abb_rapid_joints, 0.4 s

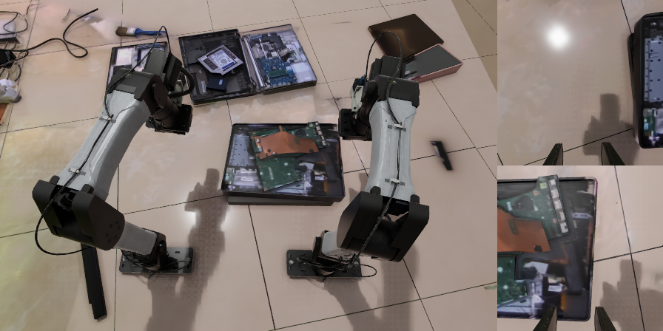R joints -13 81 83 -74 -5 -10, 291 -284 215, 31 1 -95, -3 -100 -2, 30. L joints -14 83 85 -74 -3 -7, 301 161 221, 32 -4 -95, -12 -99 0, 30. Camera -146 -41 847, 47 2 -88, 2 -100 -1
T_ROB_R: MoveAbsJ [-13.1,81.4,82.8,-74.1,-4.7,-10.5], vmax, fine, tool0;
T_ROB_R: g_MoveTo 29.5;
T_ROB_L: MoveAbsJ [-14.3,83.2,85.4,-73.5,-2.5,-6.7], vmax, fine, tool0;
T_ROB_L: g_MoveTo 29.8;

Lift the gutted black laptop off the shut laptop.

T_ROB_R: MoveAbsJ [-15.0,89.1,74.2,-64.9,-2.6,-11.0], vmax, fine, tool0;
T_ROB_R: g_MoveTo 29.3;
T_ROB_L: MoveAbsJ [-28.4,101.2,87.2,-66.6,-4.1,-21.3], vmax, fine, tool0;
T_ROB_L: g_MoveTo 29.5;
